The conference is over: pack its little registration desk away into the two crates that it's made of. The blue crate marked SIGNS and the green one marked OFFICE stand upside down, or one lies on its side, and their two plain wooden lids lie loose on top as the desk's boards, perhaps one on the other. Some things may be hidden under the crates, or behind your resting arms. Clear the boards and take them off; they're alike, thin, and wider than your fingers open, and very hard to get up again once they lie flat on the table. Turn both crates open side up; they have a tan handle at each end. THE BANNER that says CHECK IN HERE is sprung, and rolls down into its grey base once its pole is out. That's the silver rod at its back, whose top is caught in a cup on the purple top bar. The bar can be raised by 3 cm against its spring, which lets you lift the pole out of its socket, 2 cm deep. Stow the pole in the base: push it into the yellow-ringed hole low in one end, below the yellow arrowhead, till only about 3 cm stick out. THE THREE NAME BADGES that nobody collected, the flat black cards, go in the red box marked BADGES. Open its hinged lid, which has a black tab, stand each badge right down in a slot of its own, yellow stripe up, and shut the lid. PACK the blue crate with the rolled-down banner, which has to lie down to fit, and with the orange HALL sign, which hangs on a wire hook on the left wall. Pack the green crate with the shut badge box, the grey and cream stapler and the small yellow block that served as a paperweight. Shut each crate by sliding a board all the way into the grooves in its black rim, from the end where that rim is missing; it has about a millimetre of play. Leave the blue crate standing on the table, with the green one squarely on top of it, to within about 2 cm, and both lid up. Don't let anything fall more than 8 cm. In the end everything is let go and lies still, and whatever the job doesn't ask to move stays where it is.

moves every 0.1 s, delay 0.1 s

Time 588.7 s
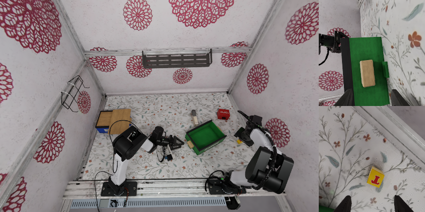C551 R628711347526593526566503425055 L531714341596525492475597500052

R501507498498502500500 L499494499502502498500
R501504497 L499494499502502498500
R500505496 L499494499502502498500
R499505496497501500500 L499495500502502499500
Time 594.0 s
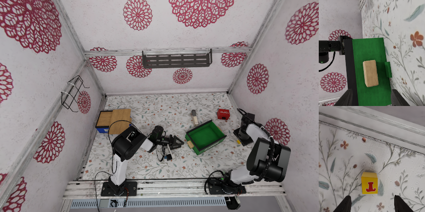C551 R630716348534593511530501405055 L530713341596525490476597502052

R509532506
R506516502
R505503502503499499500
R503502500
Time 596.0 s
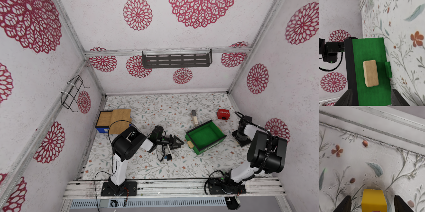C551 R632724349534593511531500405055 L530713341596524490476597502052

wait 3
R499499501
hold
hold
R499498501500500500495
R499498501500500500495
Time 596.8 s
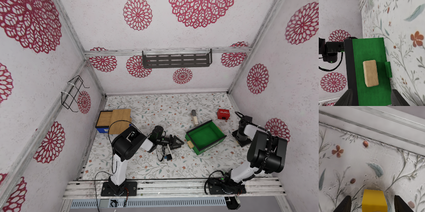C551 R632724349534593511531500405054 L530713341596524490476597502052

R500498501500500500492
R500498500500500500492
R500498501500500500492
R500498501500500500492
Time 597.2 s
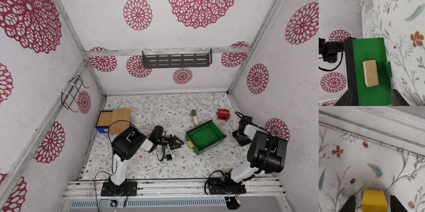C551 R632724349534593511531500405041 L530713341596524490476597502052

R500498501500500500492
R500498501500500500492
R499498501500500500492
R500498501500500500492
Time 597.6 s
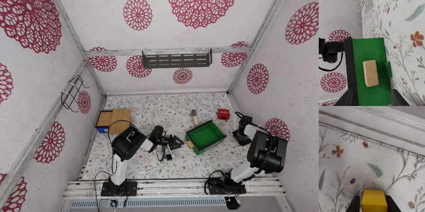C551 R632724349534593511531500405029 L530713341596524490476597502052

R500498501500500500492
R500498501501500500492
R500498501501500500492
R500498501500500500495
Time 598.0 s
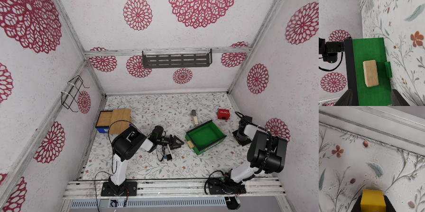C551 R632724349534594511531500405024 L530713341596524490476597502052

R500499501500500500495
R499484499500500500506
R498468498
R492451490
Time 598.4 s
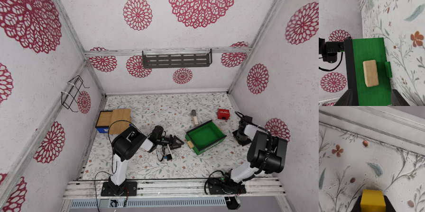C551 R631722348533594510531500405024 L530713341596524490476597502052

R487441482
R479442470499499501500
R473446464497498502500
R467457467495492502500
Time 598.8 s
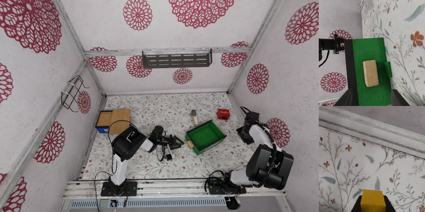C551 R628702343536592516532504405024 L530713341596524490476597502052

R464465472495487502500
R461477481494479502500
R459485489495472502500
R456493497496466501500
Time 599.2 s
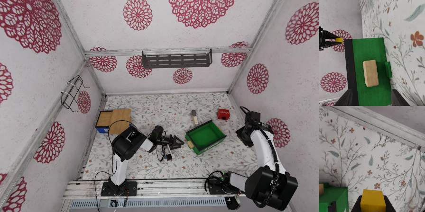C551 R617692337532593520548502412024 L530713341596524490476597502052

R455497502497462501500
R454502504497459500500
R454505504496458500500
R454505505497457500500
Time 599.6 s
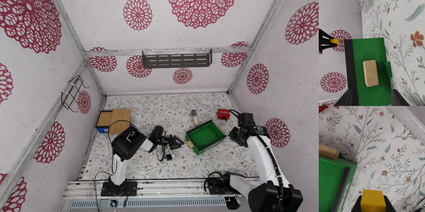C551 R603691338522593530578502438024 L530713341596524490476597502052

R454503505497457500500
R454503505498457500500
R453502506499457500500
R453502506499457500500
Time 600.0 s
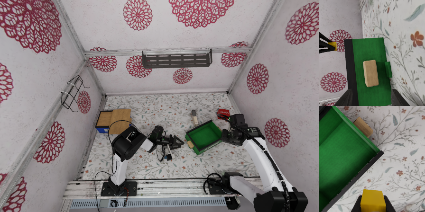C551 R589691339508593535597500476024 L530713341596524490476597502052

R452502507500457500500
R452502509500457500500
R452502511500458501500
R456504523501465501500
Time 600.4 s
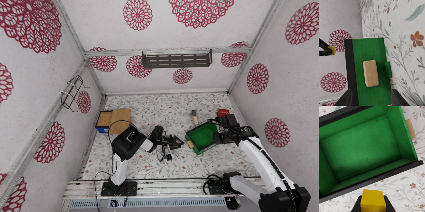C551 R576693340494594533598499519024 L530713341596524490476597502052

R459504535503471502500
R464509553504481502500
R467514564505488503500
R476508551505493503500
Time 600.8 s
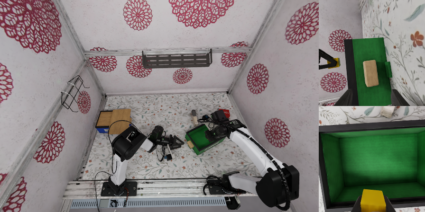C551 R567698351488595528592500540024 L530713341596524490476597502052

R483500532506496503500
R488492516506497503500
R490492510504498503500
R491493508503498503500
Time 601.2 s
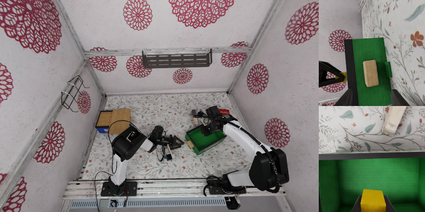C551 R565700357487595530591499542024 L530713341596524490476597502052

R491493507503498502500
R491494507503498502500
R492493507503498502500
R492494507503498502500
R493494507503498502500
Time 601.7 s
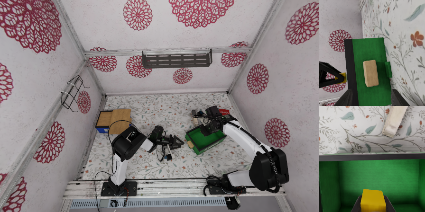C551 R564699357487594531591499542024 L530713341596524490476597502052

R493494507503498502500
R493494506502498502500
R493494506502499502500
R493494506502499502500
R493494506502499502500
R493494506502499502500
R493494506502499502500
R494496505
R495499503
R497501501
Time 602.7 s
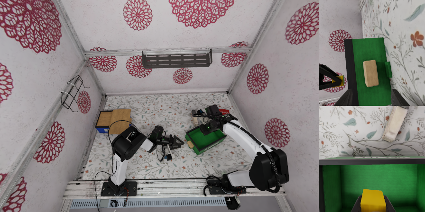C551 R563697358485593532590499543024 L530713341596524490476597502052

R498502501
R498502501
R498502501
R498502501
R498502501
R496512503
R494522505498500500500
R495533504
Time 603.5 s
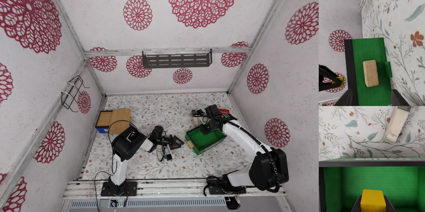C551 R562698360485593533590499544024 L530713341596524490476597502052

R498540500497501500500
R499540501
R498536505
R498525506
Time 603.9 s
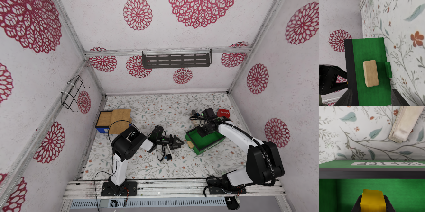C551 R561711361485594530590500544024 L530713341596524490476597502052

R498523505
R498520504
R499522502
R500522500
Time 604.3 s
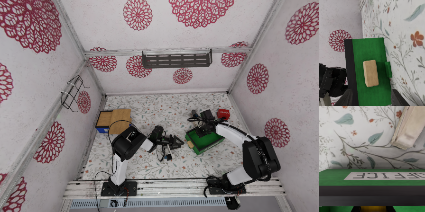C551 R560715363484594532590500544024 L530713341596524490476597502052

R501516498
R501514497
R501514496
R502518495
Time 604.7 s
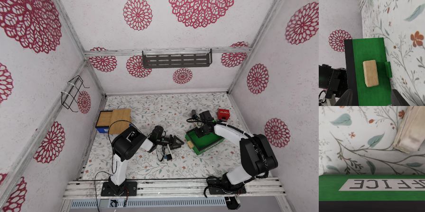C551 R559718364484593533590500544024 L530713341596524490476597502052

R502519495497501499500
R502519495497501499500
R502515495
R503511494
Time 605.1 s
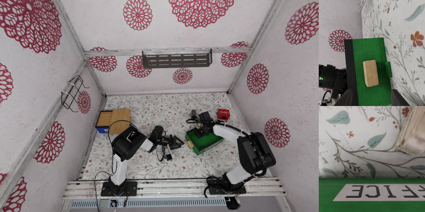C551 R559721364484593532590500544024 L530713341596524490476597502052

R503509493
R503509493498502499500
R504509492497502499500
R504509492497502499500
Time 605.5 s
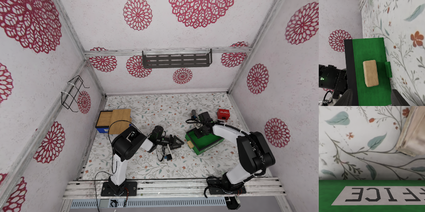C551 R559721365484593533590500544024 L530713341596524490476597502052

R504509492497501499500
R504509492497501499500
R504509492497501499500
R504509492497501499500
R504509492497501499500
R504507493497501499500
